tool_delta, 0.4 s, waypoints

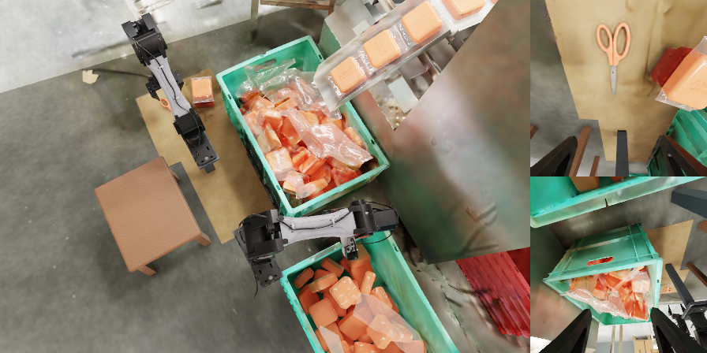R 215 1171 220, -8 95 30, -97 -1 -23, 65. L -397 1458 788, 5 99 -13, 88 1 47, 91. Camera 1662, 0 96 28, 100 0 0

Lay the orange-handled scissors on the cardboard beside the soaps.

R500500500500500501501 L512502491498504500501
